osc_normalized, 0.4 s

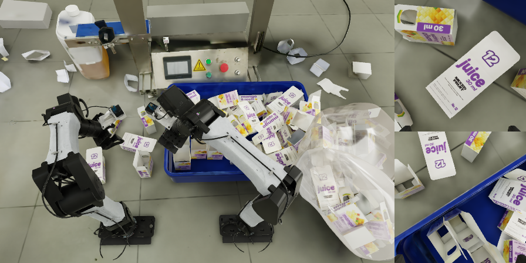R 263 41 255, 34 32 -88, 85 -52 14, 94. L 317 271 151, 30 -43 -85, -83 -56 -1, 79. Camera -87 -17 875, 49 -3 -87, -2 -100 2

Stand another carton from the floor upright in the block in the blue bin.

[-0.077, 0.281, -0.125, -0.003, 0.082, 0.207, -1.00, 0.169, 0.189, -0.126, -0.078, -0.042, 0.307, -0.69]
